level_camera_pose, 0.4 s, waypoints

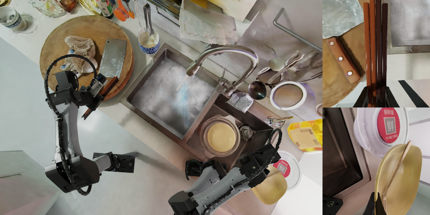R 401 803 -114, 54 78 -30, 52 -60 -61, 2. L -280 799 215, 24 92 30, 79 -1 -61, 26. Camera 952, 0 98 20, 100 0 0
R600701222554578470552440439002 L430700304524592530579499439026

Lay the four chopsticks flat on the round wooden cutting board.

R604705202556579474555441441000 L400702321503592540600500492019
